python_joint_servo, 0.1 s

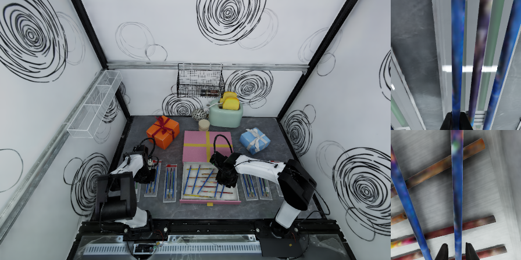R joints 48 102 65 -53 -1 71, 209 -80 38, 0 0 -100, -41 -91 0, 20. L joints 5 88 47 -52 -1 7, 224 334 33, -2 0 -100, -1 -100 0, 6. Camera -117 97 884, 64 -2 -77, -1 -100 2
right.servo_j([0.839, 1.784, 1.135, -0.930, -0.012, 1.241])
right.gripper.move(0.020)
left.servo_j([0.090, 1.529, 0.818, -0.902, -0.009, 0.128])
left.gripper.move(0.006)

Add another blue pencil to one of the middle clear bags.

right.servo_j([0.841, 1.790, 1.112, -0.905, -0.012, 1.241])
right.gripper.move(0.021)
left.servo_j([0.098, 1.557, 0.814, -0.856, -0.006, 0.129])
left.gripper.move(0.000)
